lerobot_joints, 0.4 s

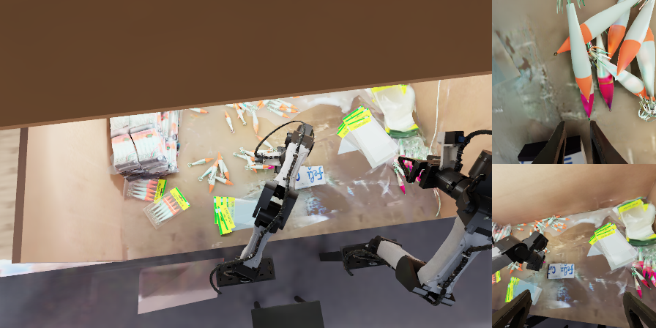R joints -27 73 116 -94 -31 -9, 232 -254 414, 72 20 -66, 1 -96 -28, 93. L joints -31 127 102 -74 -15 -112, 355 66 45, 1 30 -95, 98 -17 -4, 26. Camera 37 226 1239, 28 -4 -96, -13 -99 0
{"right_j1.pos": -27.3, "right_j2.pos": 72.5, "right_j3.pos": 116.1, "right_j4.pos": -93.8, "right_j5.pos": -30.7, "right_j6.pos": -9.4, "right_grip.pos": 100, "left_j1.pos": -31.4, "left_j2.pos": 127.1, "left_j3.pos": 101.6, "left_j4.pos": -73.6, "left_j5.pos": -15.0, "left_j6.pos": -112.3, "left_grip.pos": 28}

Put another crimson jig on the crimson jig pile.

{"right_j1.pos": -27.3, "right_j2.pos": 72.5, "right_j3.pos": 116.1, "right_j4.pos": -93.8, "right_j5.pos": -30.7, "right_j6.pos": -9.4, "right_grip.pos": 100, "left_j1.pos": -31.1, "left_j2.pos": 126.8, "left_j3.pos": 101.3, "left_j4.pos": -71.5, "left_j5.pos": -15.6, "left_j6.pos": -112.5, "left_grip.pos": 28}
